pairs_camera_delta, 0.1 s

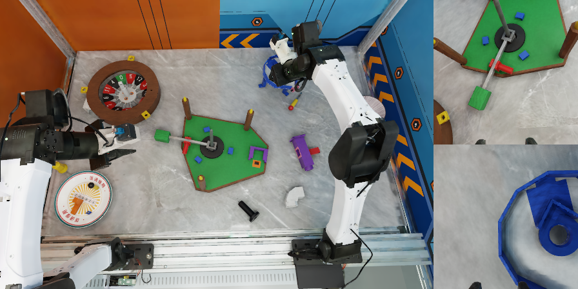R 195 -226 841, -26 -8 96, 90 -37 21, 24. L -211 1 621, 59 -1 81, 22 96 -15, 27. Camera 837, 0 -36 -93

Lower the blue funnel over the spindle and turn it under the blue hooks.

R: position x=-3 y=-8 z=+2 rotation rx=+1.6 ry=+0.6 rz=+0.3 grip=+1 | L: position x=-21 y=+16 z=-20 rotation rx=-0.8 ry=+11.4 rz=-20.0 grip=-1
